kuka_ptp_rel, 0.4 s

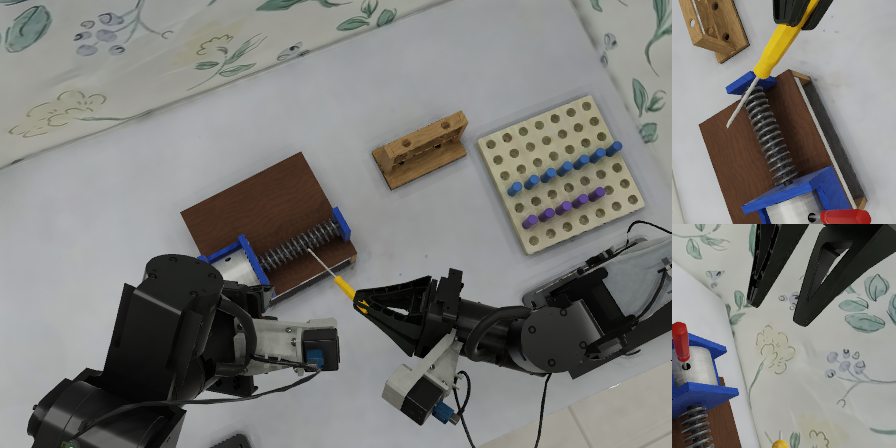R joints 92 59 21 36 43 -57, 102 9 229, 65 76 -3, 41 -32 85, 6. L joints -48 58 70 -67 12 67, 138 105 249, 21 -55 -81, -83 34 -45, 33. Camera 44 70 899, 21 -10 -97, -43 -90 0

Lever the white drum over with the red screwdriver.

R: PTP_REL {A1 -0.03, A2 -0.13, A3 0.11, A4 -0.14, A5 -0.03, A6 -0.01}
R: GRIP(0.0)
L: PTP_REL {A1 -7.08, A2 -7.23, A3 -10.11, A4 2.72, A5 -10.00, A6 11.22}
L: GRIP(37.3)
